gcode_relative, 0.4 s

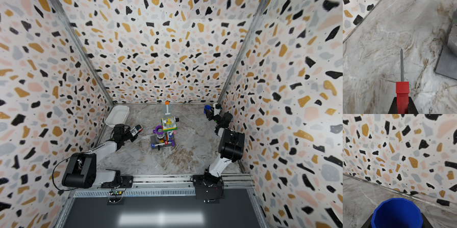R 469 -357 227, 89 45 -1, 45 -89 -1, 49. L 337 199 106, 66 -51 -55, -73 -59 -34, 12. Camera -138 -48 898, 64 -2 -77, -1 -100 1

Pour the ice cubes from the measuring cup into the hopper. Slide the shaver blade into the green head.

T1 G91 G1 X-33.2 Y27.8 Z8.4 A0.0 B0.0 C0.1 S8.0
T2 G91 G1 X0.1 Y-11.9 Z15.7 A4.4 B-7.5 C-4.5 S0.0
